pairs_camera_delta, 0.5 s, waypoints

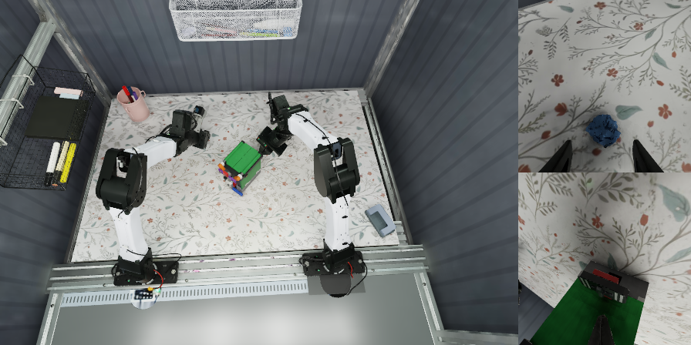R 4 -73 1030, -54 43 72, 72 68 14, 0. L -224 -151 1109, 23 -25 94, 94 31 -15, 51. Camera 965, 0 -46 -89

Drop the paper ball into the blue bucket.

R: position x=+1 y=+3 z=-1 rotation rx=-0.9 ry=+0.3 rz=-0.1 | L: position x=+7 y=+5 z=+34 rotation rx=-0.1 ry=+0.1 rz=+0.2 grip=+1
